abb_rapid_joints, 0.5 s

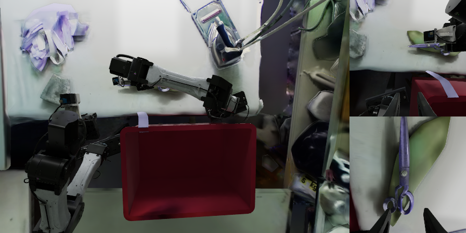R joints 53 118 102 -75 1 -27, 235 5 116, 0 -1 -100, 98 -18 0, 47. L joints -33 62 89 -93 0 -21, 159 209 309, 35 -22 -91, -23 -96 15, 26. Camera 149 -20 1017, -12 -4 -99, -34 -94 8
T_ROB_R: MoveAbsJ [53.5,117.8,102.1,-74.9,0.5,-26.5], vmax, fine, tool0;
T_ROB_R: g_MoveTo 46.8;
T_ROB_L: MoveAbsJ [-32.5,61.9,88.8,-92.6,0.1,-20.8], vmax, fine, tool0;
T_ROB_L: g_MoveTo 26.2;

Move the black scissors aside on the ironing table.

T_ROB_R: MoveAbsJ [54.0,118.4,94.6,-67.2,0.4,-25.0], vmax, fine, tool0;
T_ROB_R: g_MoveTo 46.1;
T_ROB_L: g_MoveTo 26.3;
